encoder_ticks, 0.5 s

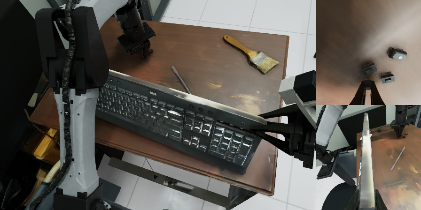R joints 6 86 48 -32 -69 -54, 261 -44 169, 2 94 -34, 97 -11 -23, 23. L joints 11 144 125 -70 1 -41, 479 315 19, 1 -2 -100, 78 -62 2, 10. Camera 72 9 570, 39 31 -87, 35 -92 -17
2120,3027,2600,1684,1264,1429,23,2170,3689,3468,1249,2061,1584,10

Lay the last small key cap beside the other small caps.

2120,3027,2600,1684,1264,1429,12,2175,3698,3476,1247,2048,1585,25
